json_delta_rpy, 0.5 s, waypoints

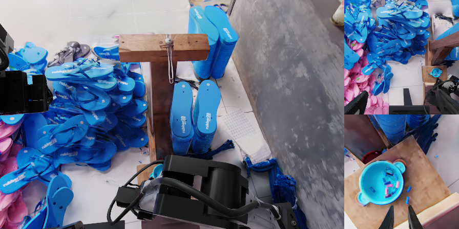R 156 8 151, 40 -26 -88, -53 -85 1, 18. L 271 285 579, 45 0 -89, 1 -100 1, 92. Camera 23 41 951, 46 -9 -88, -10 -99 5

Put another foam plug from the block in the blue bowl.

{"right": {"position": {"x": -5.7, "y": -6.3, "z": -11.7}, "rotation": {"roll": -1.7, "pitch": -1.2, "yaw": -2.4}}, "left": {"position": {"x": 0.0, "y": 0.0, "z": 0.1}}}
